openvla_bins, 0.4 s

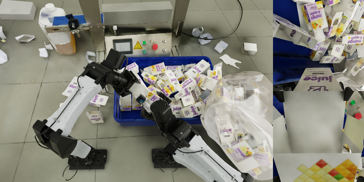R 72 44 715, -22 -49 84, 65 -72 -24, 94. L -11 -19 702, 57 22 79, 64 -72 -26, 63. Camera 875, 2 -49 -87

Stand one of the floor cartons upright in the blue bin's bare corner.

141 140 117 123 138 133 255 128 128 128 128 128 128 165
